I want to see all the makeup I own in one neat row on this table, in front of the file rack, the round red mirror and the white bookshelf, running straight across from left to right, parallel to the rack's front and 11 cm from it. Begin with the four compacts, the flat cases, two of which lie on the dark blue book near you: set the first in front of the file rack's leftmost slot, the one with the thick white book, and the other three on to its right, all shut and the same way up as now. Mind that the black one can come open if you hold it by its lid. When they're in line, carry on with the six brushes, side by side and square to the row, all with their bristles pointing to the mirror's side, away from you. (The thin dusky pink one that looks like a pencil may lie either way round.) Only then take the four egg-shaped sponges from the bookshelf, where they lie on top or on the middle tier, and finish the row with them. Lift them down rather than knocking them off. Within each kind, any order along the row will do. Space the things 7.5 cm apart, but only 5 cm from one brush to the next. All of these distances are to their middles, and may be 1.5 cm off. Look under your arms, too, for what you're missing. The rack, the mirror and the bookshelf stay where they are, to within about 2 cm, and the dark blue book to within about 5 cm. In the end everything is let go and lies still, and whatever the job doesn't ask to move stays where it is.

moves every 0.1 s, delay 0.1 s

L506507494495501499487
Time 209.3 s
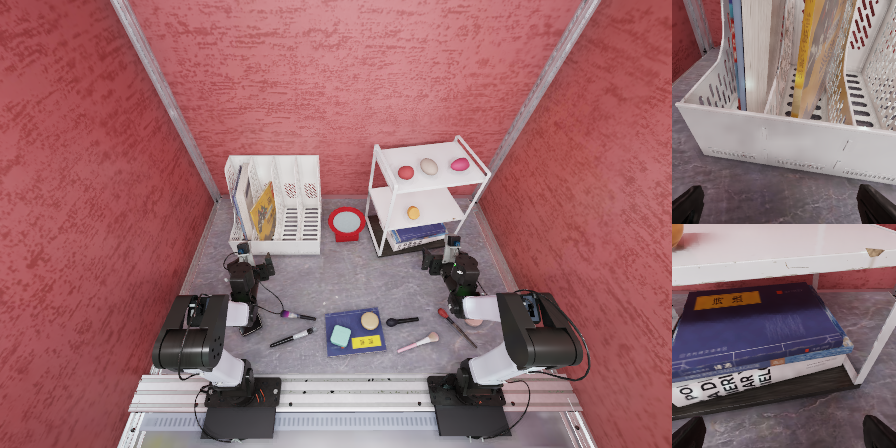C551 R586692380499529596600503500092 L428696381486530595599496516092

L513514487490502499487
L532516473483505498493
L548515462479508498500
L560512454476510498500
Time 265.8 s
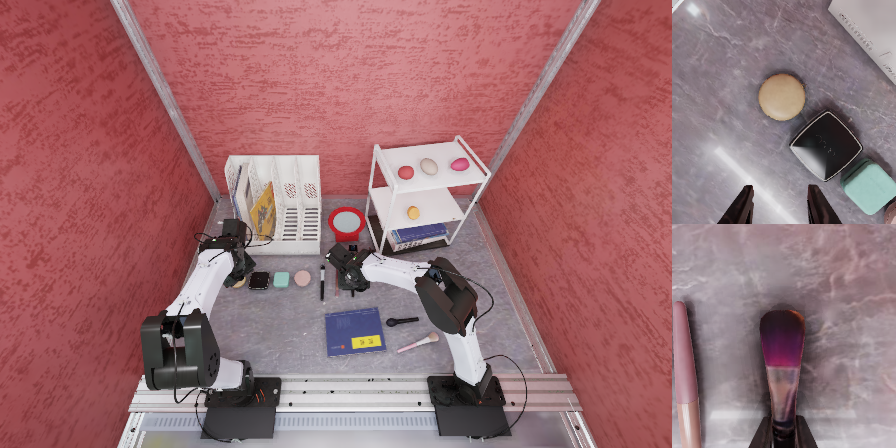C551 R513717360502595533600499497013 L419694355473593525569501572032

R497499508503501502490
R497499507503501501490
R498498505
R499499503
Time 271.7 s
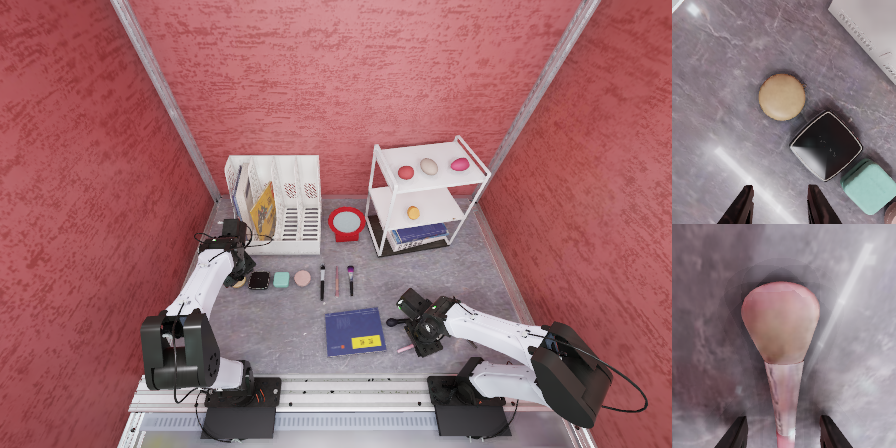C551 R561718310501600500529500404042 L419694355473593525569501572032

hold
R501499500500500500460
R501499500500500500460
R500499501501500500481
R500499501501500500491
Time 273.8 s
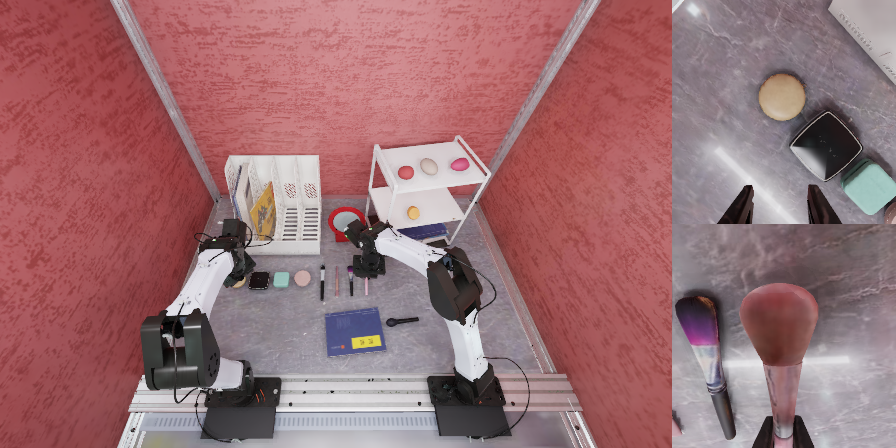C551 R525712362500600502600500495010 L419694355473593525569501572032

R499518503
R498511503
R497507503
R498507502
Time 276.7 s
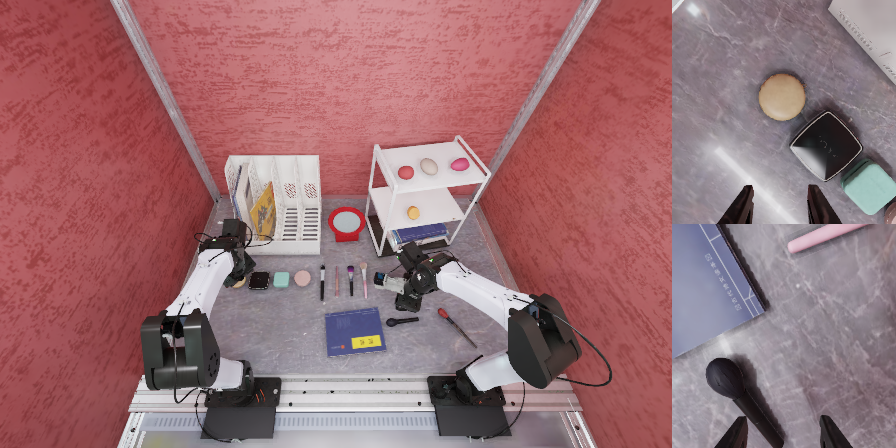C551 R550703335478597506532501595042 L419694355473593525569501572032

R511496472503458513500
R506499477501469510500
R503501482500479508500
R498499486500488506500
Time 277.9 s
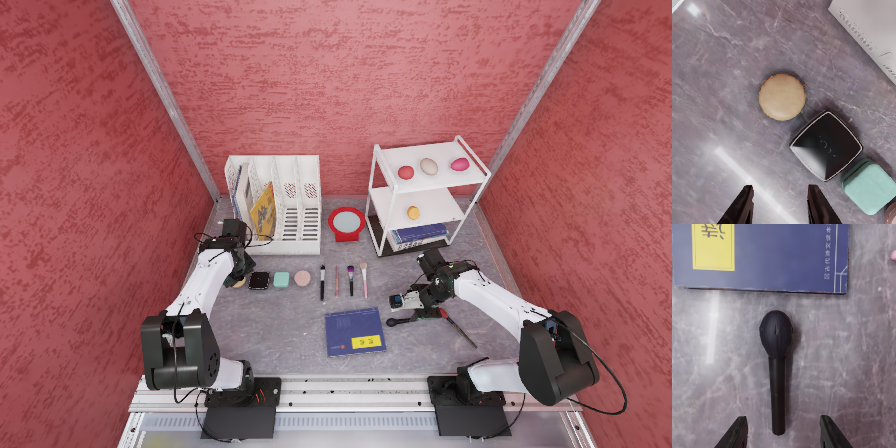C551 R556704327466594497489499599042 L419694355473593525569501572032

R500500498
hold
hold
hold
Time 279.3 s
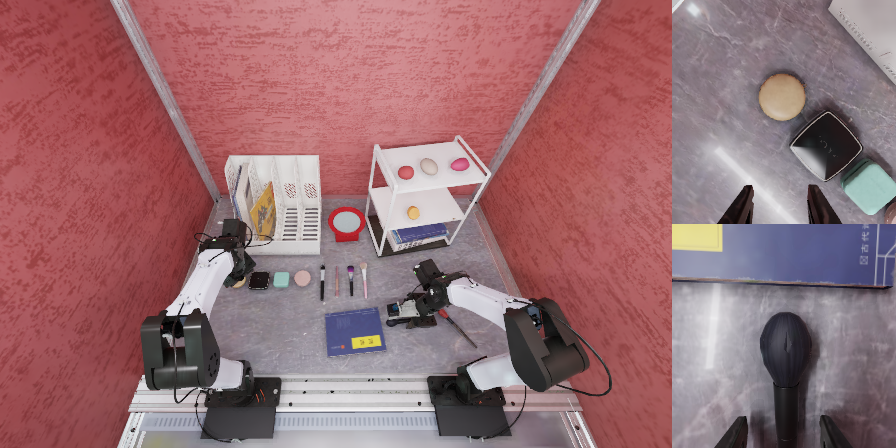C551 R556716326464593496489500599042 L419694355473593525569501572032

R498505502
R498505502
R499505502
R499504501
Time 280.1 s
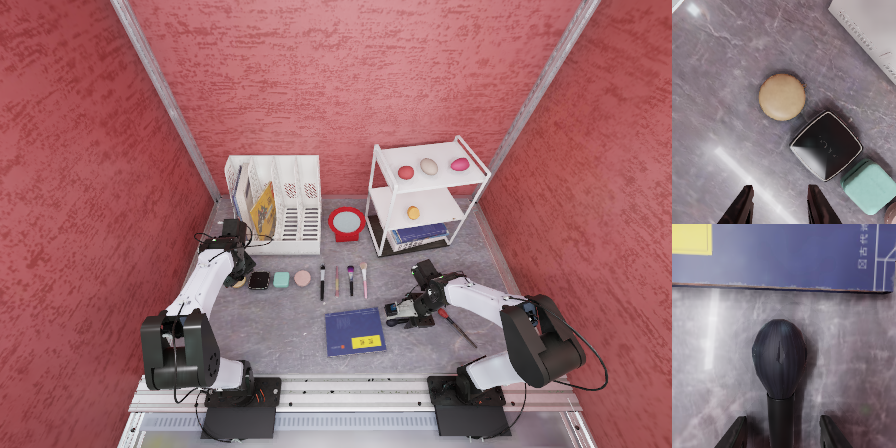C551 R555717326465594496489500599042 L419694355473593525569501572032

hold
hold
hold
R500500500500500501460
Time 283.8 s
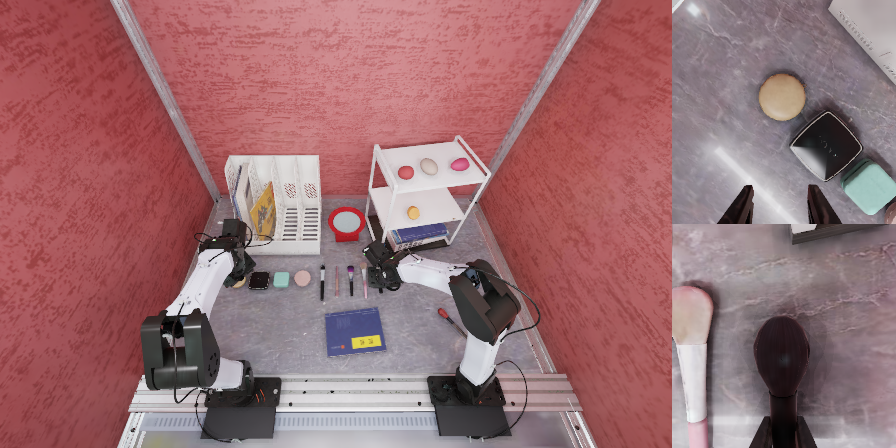C551 R538716362501594535600501497013 L419694355473593525569501572032

hold
R500500499500500500520
R500500499500500500520
R502493496499500499516
R503487494497499498500
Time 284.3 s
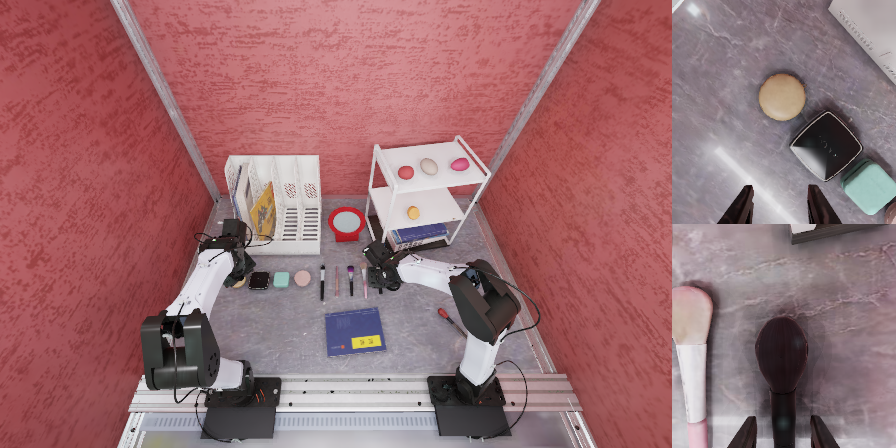C551 R538716362501594535600501496031 L419694355473593525569501572032

R508468490498495498500
R510448489499492499500
R527446479502484502511
R542453468503477504511
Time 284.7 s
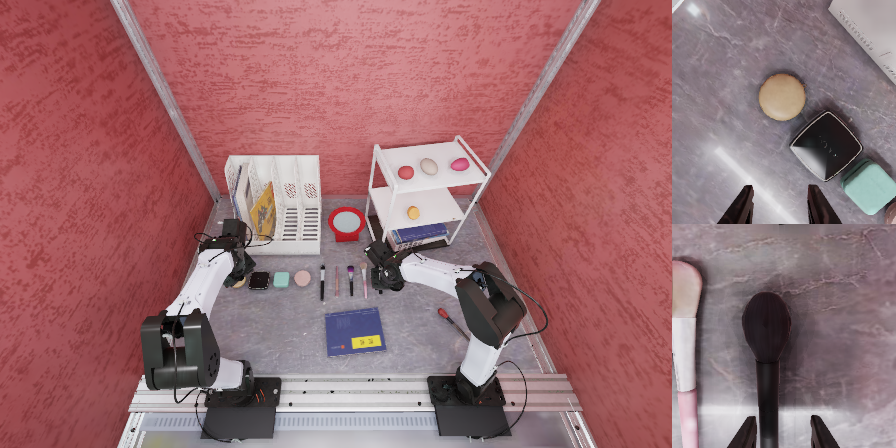C551 R540711359502595533600497501034 L419694355473593525569501572032

R561474452500473502506
R564490444498470500500
R559496443497467501500
R556497443498466502500
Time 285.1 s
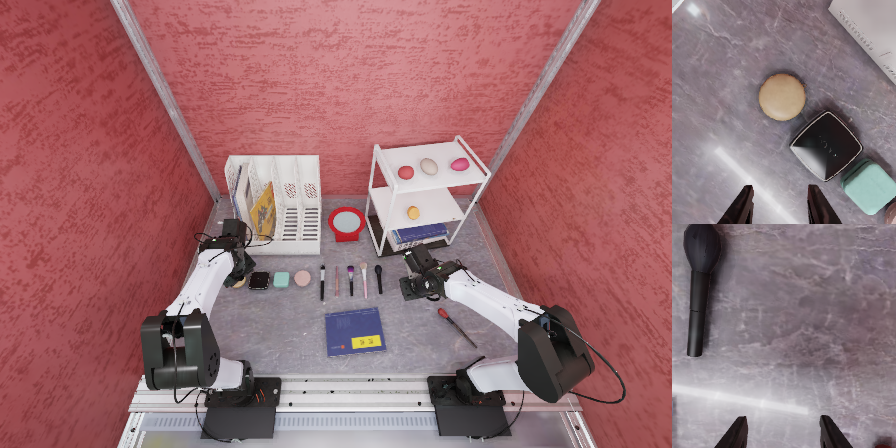C551 R561703345495594534598498519042 L419694355473593525569501572032

R550496448499467503500
R543496451499467503500
R536497456499469503500
R532498459500471503500
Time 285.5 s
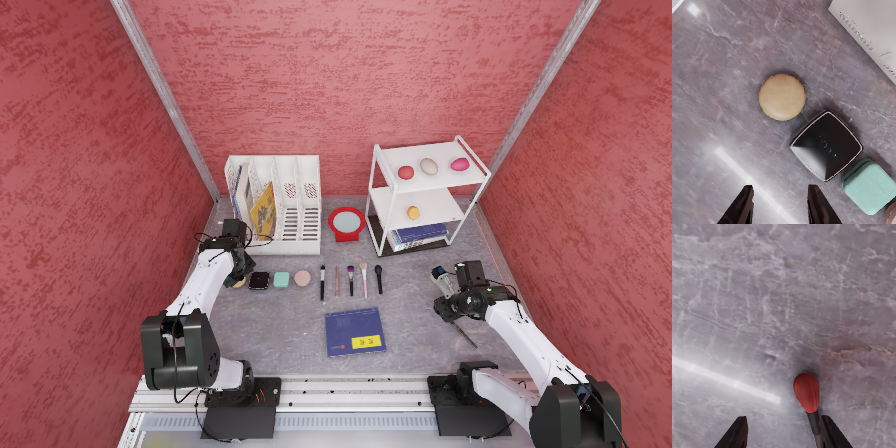C551 R583702331490594532592497538042 L419694355473593525569501572032

R525501464500474504500
R519502470501477504500
R509504479501483505500
R502506485501489506500
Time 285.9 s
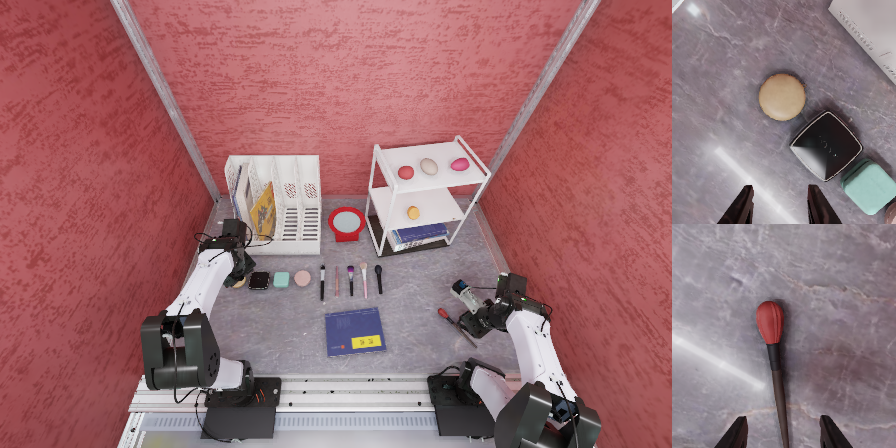C551 R597703321487595529587496550042 L419694355473593525569501572032

R494505491501491506500
R491501495502494506500
R489498498502495506500
R489497499502497506500
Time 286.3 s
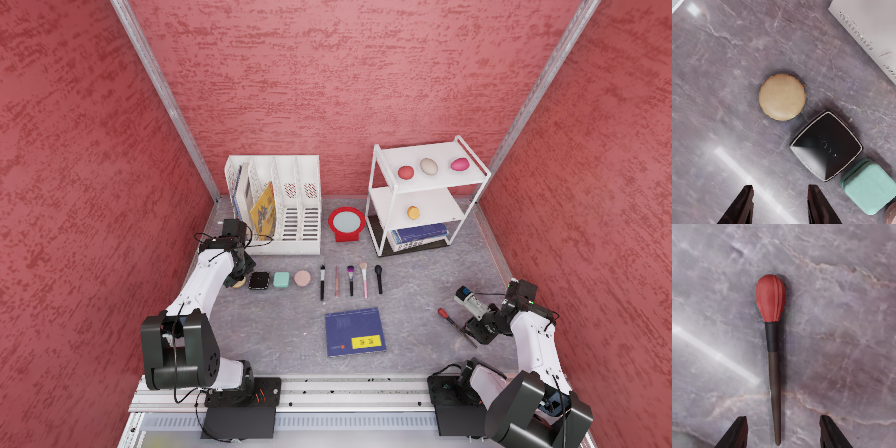C551 R600705319485595528583497556042 L419694355473593525569501572032

R490497499502498506500
R490497499502499506500
R491497499502499505500
R493498499501499503500
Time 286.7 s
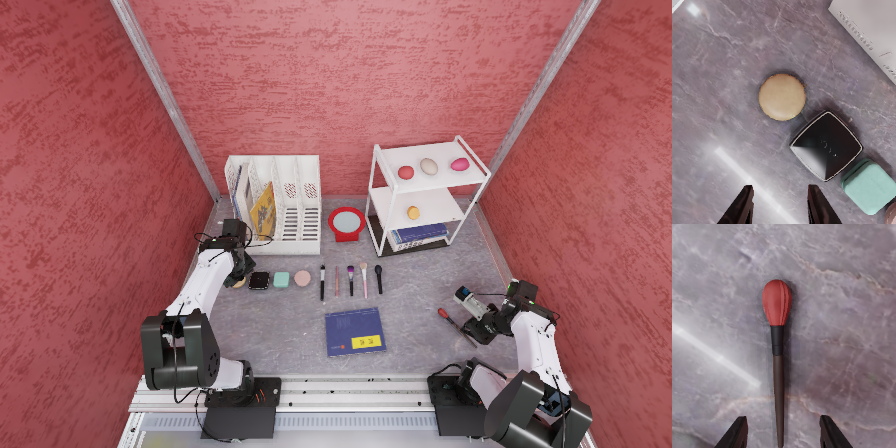C551 R598705319482594528582499557042 L419694355473593525569501572032

R496498499
R498499499
hold
hold
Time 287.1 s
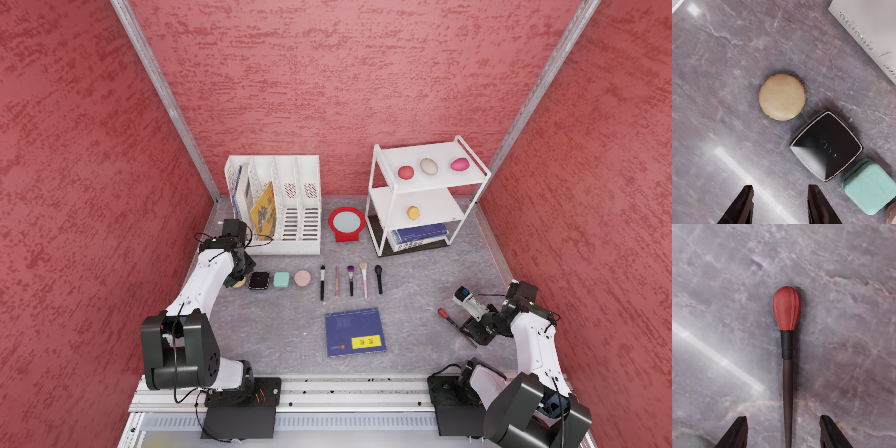C551 R597704318480594529582500557042 L419694355473593525569501572032

hold
hold
R504513506502500499500
R508526512504501498500
R506534512503501498500
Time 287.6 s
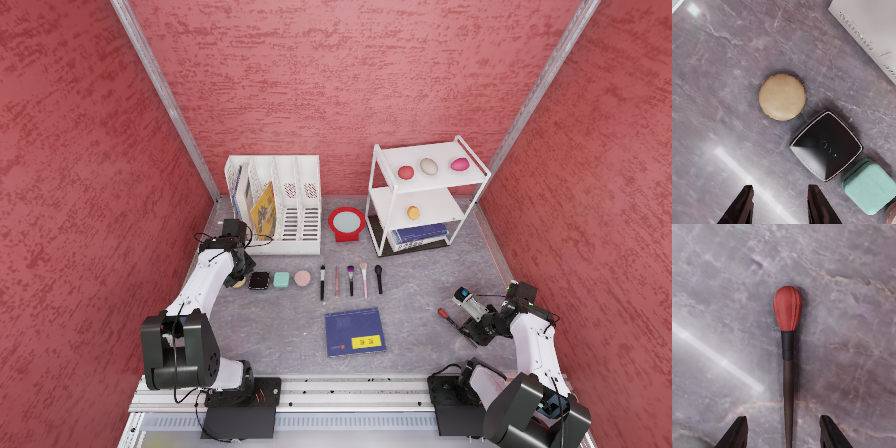C551 R597706318480594529582500557042 L419694355473593525569501572032

R505533513503501498500
R504522512503500498500
R503514510502500498500
R504506509
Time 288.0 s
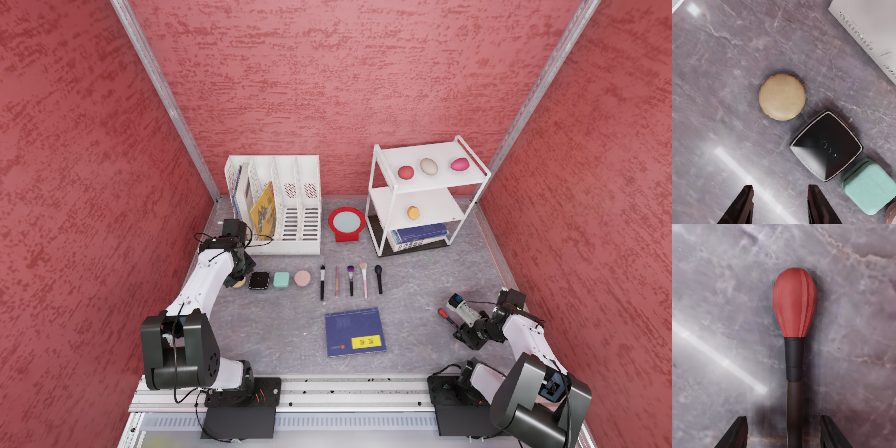C551 R596716318479594527582502558042 L419694355473593525569501572032

R503503507
R503502505
R503502503
R502502502
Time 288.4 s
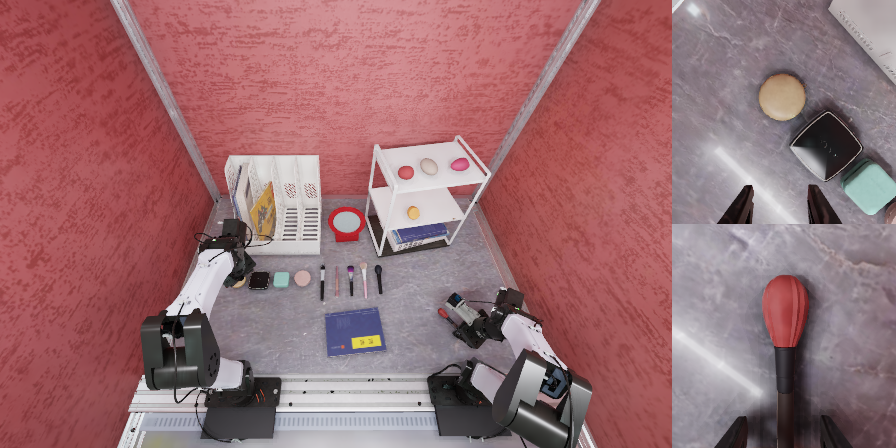C551 R597717320479593529581500558042 L419694355473593525569501572032

R502502501
R502502501
R502501501
hold
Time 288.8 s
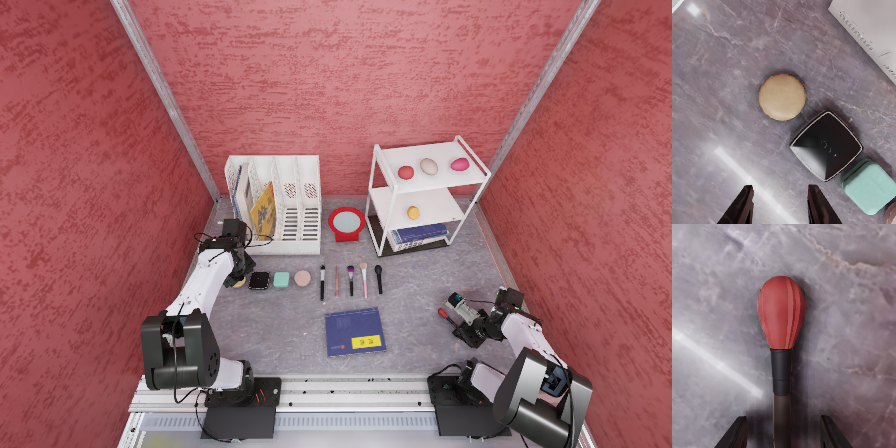C551 R597718320479593529582500557042 L419694355473593525569501572032

hold
hold
R501500499500500499460
R500500499500500500460
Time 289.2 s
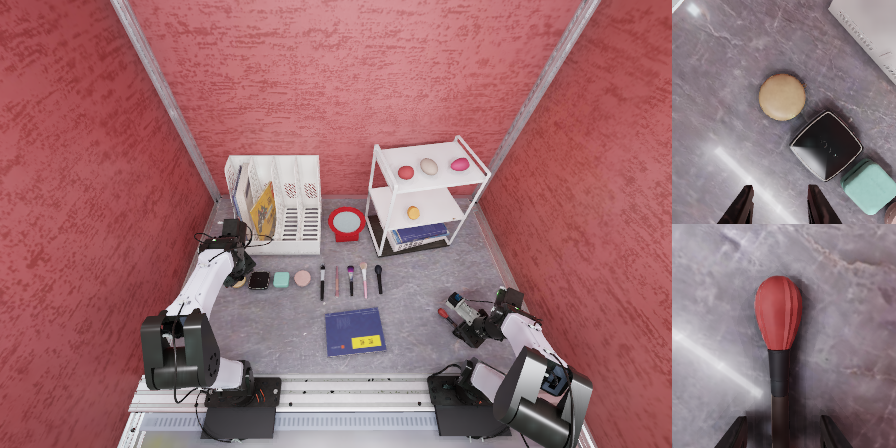C551 R597718320480594529582500557031 L419694355473593525569501572032

R500500500500500500480
R500500500500500500492
R498493496498501501492
R496486493496503502492
R494469499497507502492
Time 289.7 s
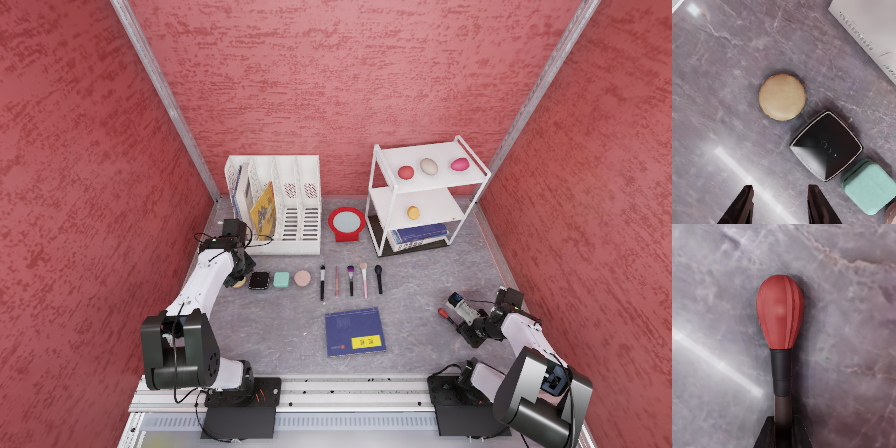C551 R597717319479594527582502557009 L419694355473593525569501572032

R493453510499511500492
R484456526502517499492
R475467535502522500492
R465484538501526502492
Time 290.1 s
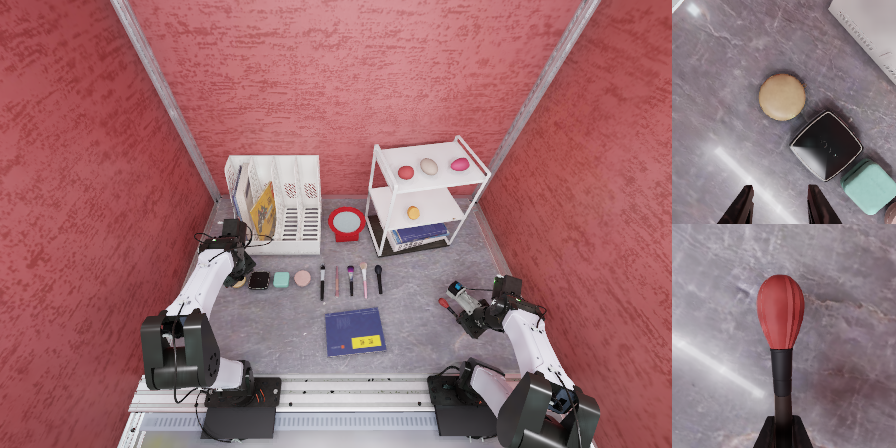C551 R593706325483594531585499552009 L419694355473593525569501572032

R465489544502531502492
R461490554504534502492
R456488562506536501492
R450488569507537501492
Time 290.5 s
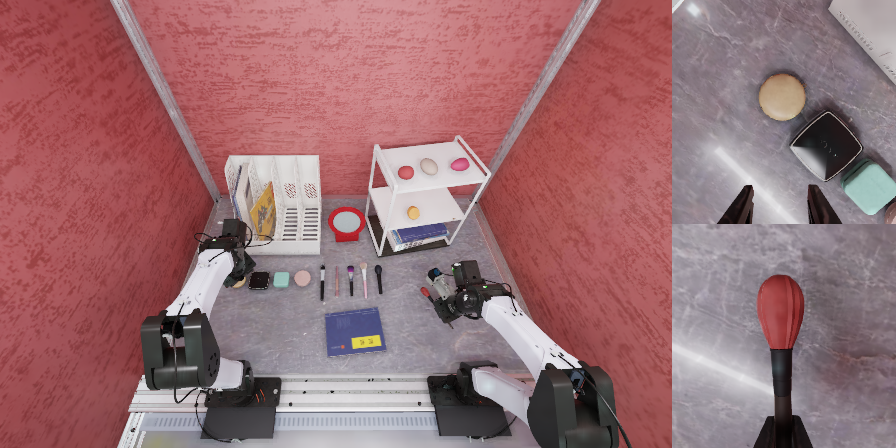C551 R575706335489595528594501534009 L419694355473593525569501572032

R445487572508537502492
R445494572509534502492
R446500569510531503492
R463516551509522502492
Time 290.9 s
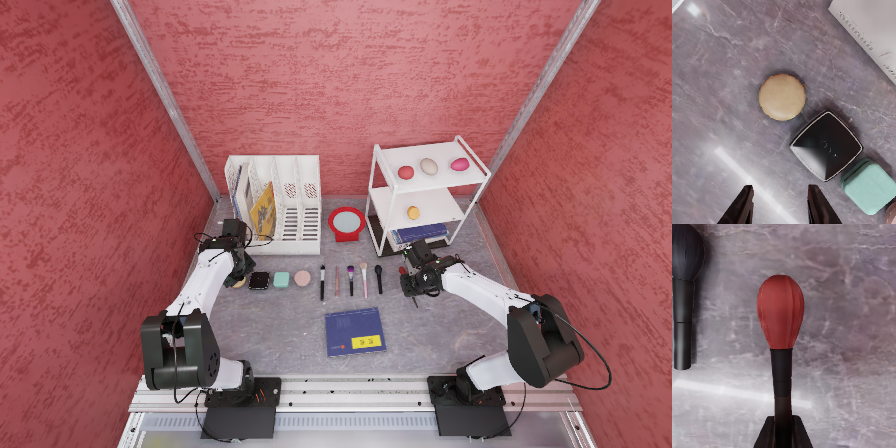C551 R557706352496595530599500512009 L419694355473593525569501572032

R479528535508515502492
R495526519505509500492
R501522511504505499492
R502511509504503499492
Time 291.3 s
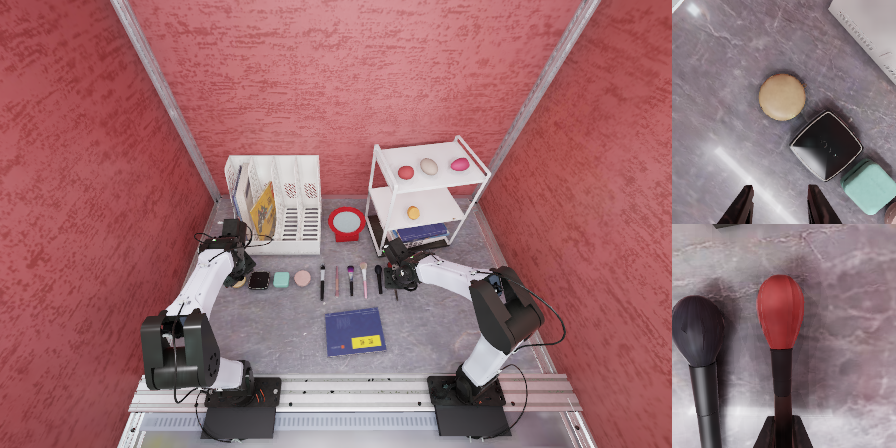C551 R550715360500595532600501499009 L419694355473593525569501572032

R502504509504502500492
R501500510504502500492
R501499509503502500492
R501500508503502499492
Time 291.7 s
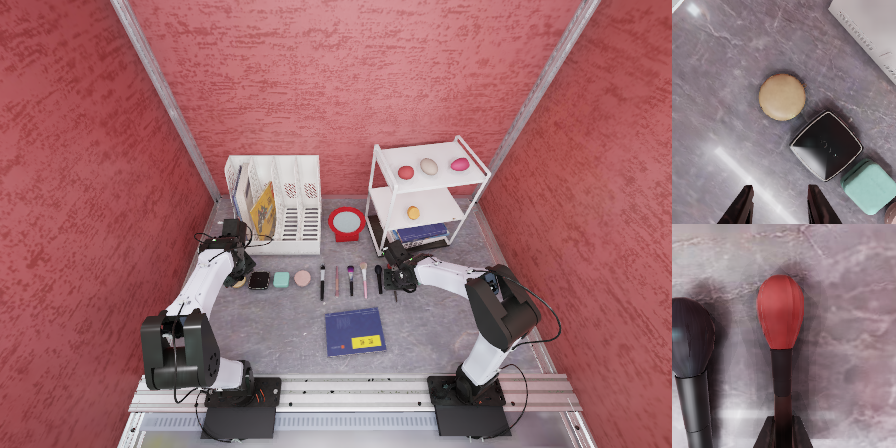C551 R550717360500594533600501498009 L419694355473593525569501572032

R502500507503502499492
R501500507
R501499505
R501499503
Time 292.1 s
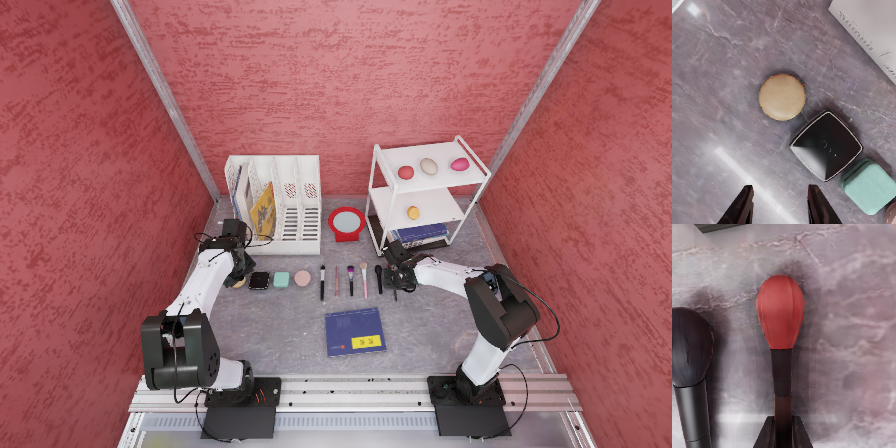C551 R550717361501594535600501497009 L419694355473593525569501572032

R500499502
hold
hold
hold
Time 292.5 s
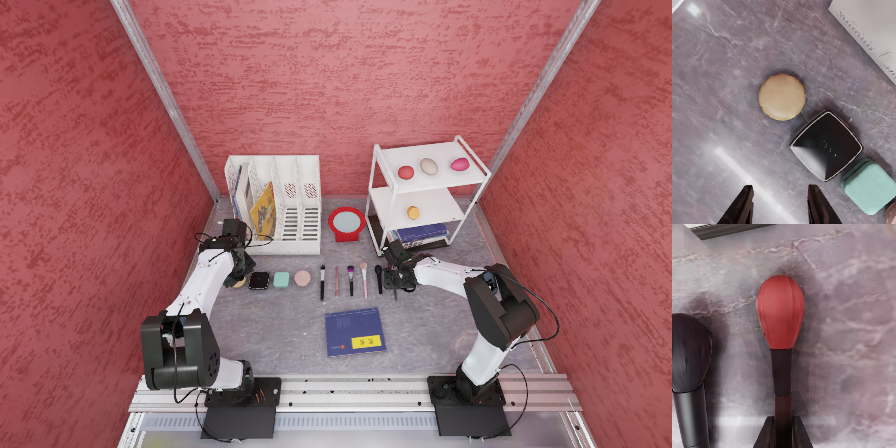C551 R550717362501594535600500496009 L419694355473593525569501572032

R500499500500499500524
R500499500500499500524
R501492498499499499518
R503484495497499498500
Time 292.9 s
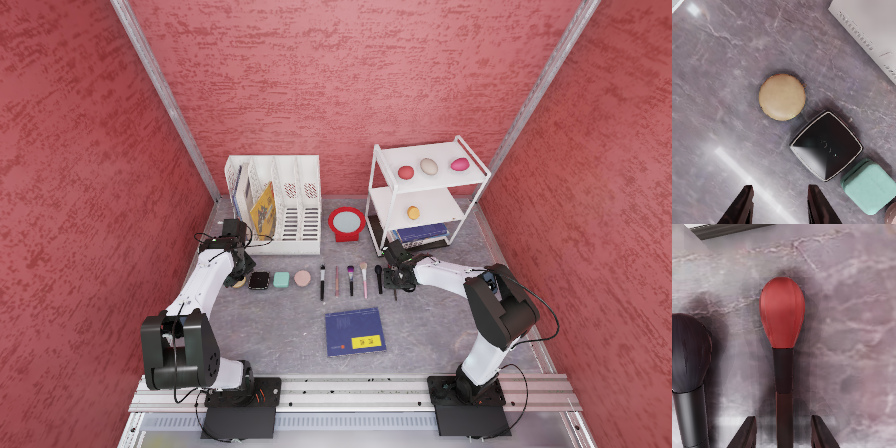C551 R550717362501594535600500496032 L419694355473593525569501572032

R504458503504497499500
R505434511512495500500
R513409525532490502540
R522394537548487504540
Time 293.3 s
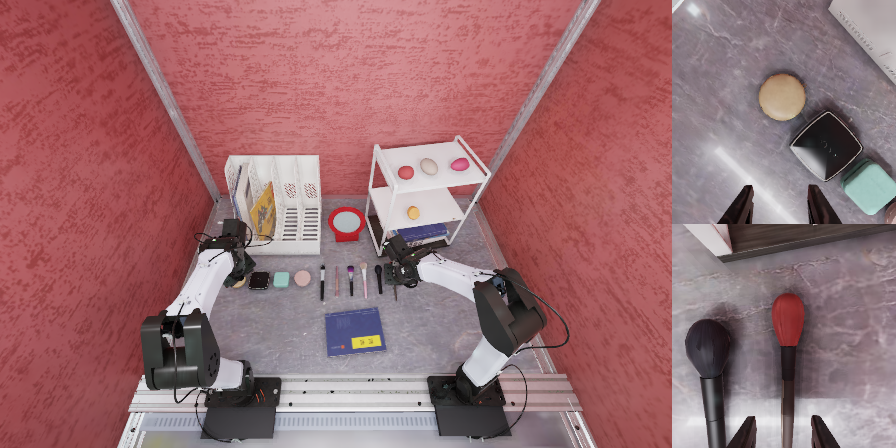C551 R550707363500591540600500499041 L419694355473593525569501572032

R534395538557486504527
R538401538561486504507
R532420538554487504500
R524432537548487504500
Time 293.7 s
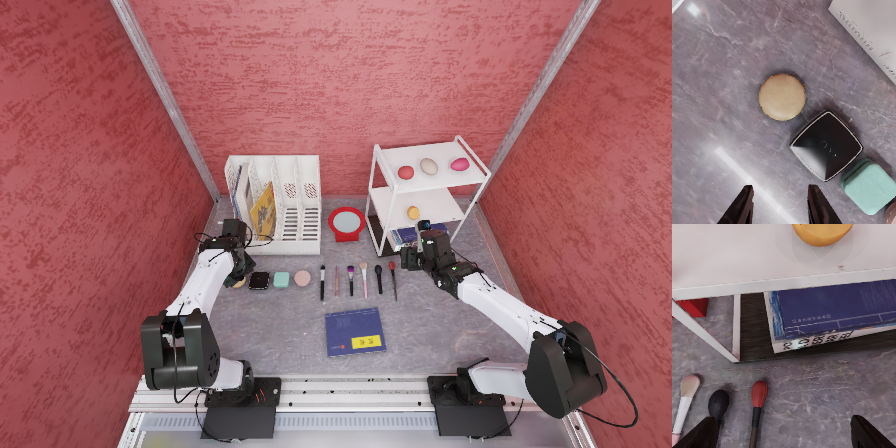C551 R566678374492555583600504508078 L419694355473593525569501572032

R508458533531489503500
R497480526518492501500
R489491517509493500500
R491493509506494500500
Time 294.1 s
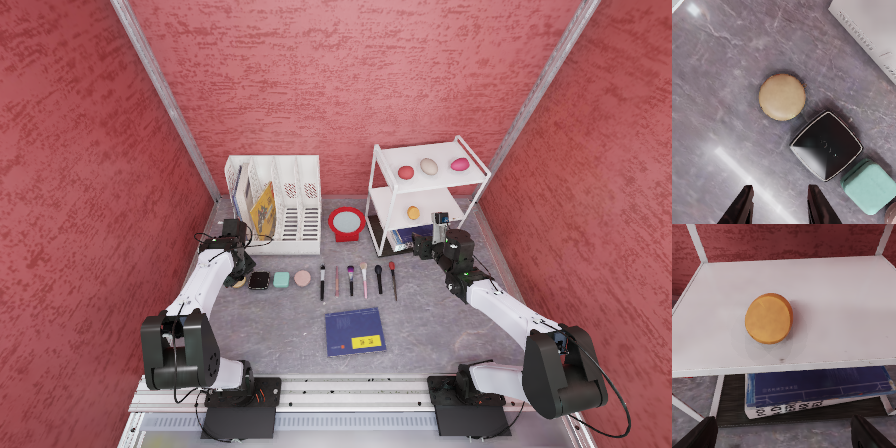C551 R570673382488538592599503512078 L419694355473593525569501572032

R493485504507495501500
R493483503507495501500
R493485502506496501500
R493486501505496501500
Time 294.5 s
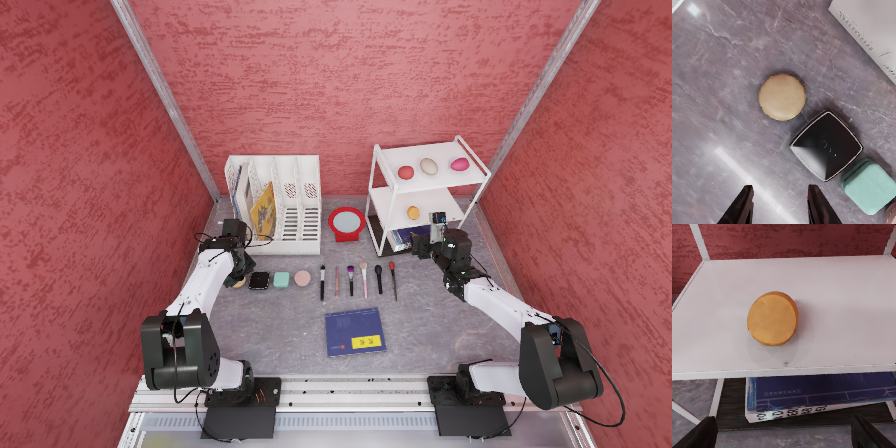C551 R569673383487537592599503513078 L419694355473593525569501572032

R495488501505497501500
R497490500504498500500
R498492500503499500500
R499495499
